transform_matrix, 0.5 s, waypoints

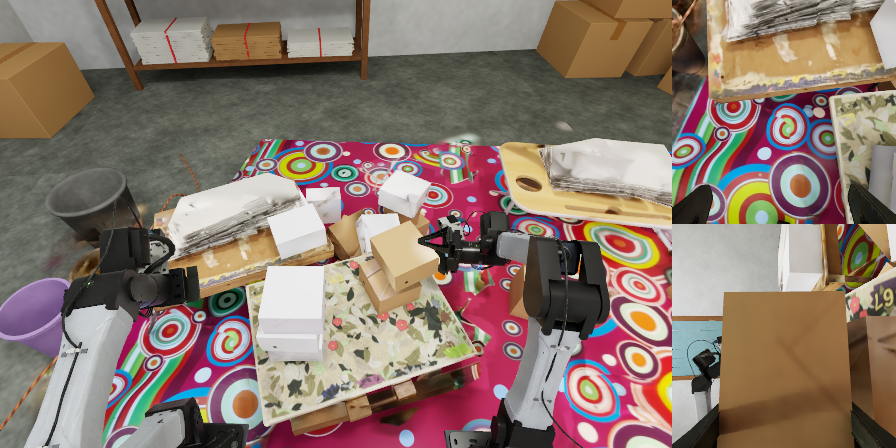R 413 -190 351, 16 98 -13, 4 -14 -99, 70. L 243 364 424, 55 13 -82, 22 -98 0, 92. Camera -128 1 1026, 68 3 -73, 3 -100 -2
right matrix: 0.986 0.041 0.162 0.413 -0.155 -0.138 0.978 -0.190 0.062 -0.990 -0.130 0.351; gripper: 0.070
left matrix: 0.804 0.221 0.551 0.243 0.181 -0.975 0.126 0.364 0.566 -0.002 -0.825 0.424; gripper: 0.092

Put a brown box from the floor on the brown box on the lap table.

right matrix: 0.985 0.033 0.170 0.409 -0.164 -0.141 0.976 -0.187 0.056 -0.990 -0.133 0.335; gripper: 0.069
left matrix: 0.805 0.221 0.551 0.243 0.181 -0.975 0.126 0.364 0.565 -0.002 -0.825 0.424
